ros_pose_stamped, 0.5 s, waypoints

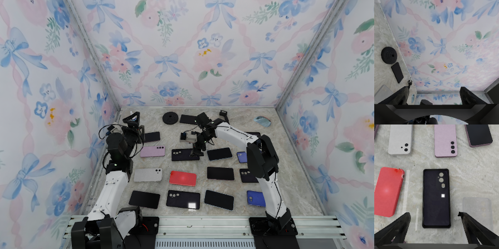R 366 55 74, -3 53 -85, 100 4 -2, 91. L 374 295 301, 98 -21 0, 0 0 100, 91. Camera -117 75 885, 63 0 -78, 0 -100 0
right_pose: {position: {x: 0.3658, y: 0.0550, z: 0.0744}, orientation: {x: -0.669, y: -0.690, z: -0.187, w: 0.204}}
right_gripper: {position: 0.0910}
left_pose: {position: {x: 0.3736, y: 0.2954, z: 0.3007}, orientation: {x: 0.550, y: 0.444, z: 0.445, w: 0.551}}
left_gripper: {position: 0.0913}

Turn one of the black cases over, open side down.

right_pose: {position: {x: 0.3644, y: 0.0442, z: 0.0757}, orientation: {x: -0.671, y: -0.695, z: -0.176, w: 0.187}}
right_gripper: {position: 0.0919}
left_pose: {position: {x: 0.3738, y: 0.2951, z: 0.3006}, orientation: {x: 0.550, y: 0.444, z: 0.445, w: 0.550}}
left_gripper: {position: 0.0922}
